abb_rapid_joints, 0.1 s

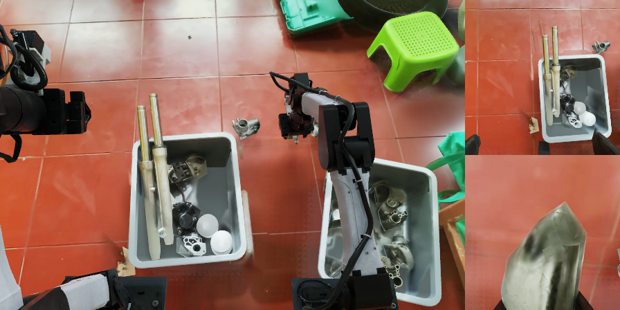R joints 7 163 117 -36 -1 -2, 521 -186 73, 15 4 -99, 15 -99 -2, 43. L joints 13 77 100 -84 7 10, 278 296 561, 49 -1 -87, 2 -100 2, 92. Camera -26 4 1056, 43 0 -90, 1 -100 1
T_ROB_R: MoveAbsJ [6.7,162.7,117.4,-35.9,-0.6,-1.8], vmax, fine, tool0;
T_ROB_R: g_MoveTo 43.0;
T_ROB_L: MoveAbsJ [13.1,77.3,99.6,-84.0,7.2,10.1], vmax, fine, tool0;
T_ROB_L: g_MoveTo 91.8;

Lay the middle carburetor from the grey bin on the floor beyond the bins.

T_ROB_R: MoveAbsJ [7.2,166.3,123.6,-36.8,0.2,-0.8], vmax, fine, tool0;
T_ROB_R: g_MoveTo 0.0;
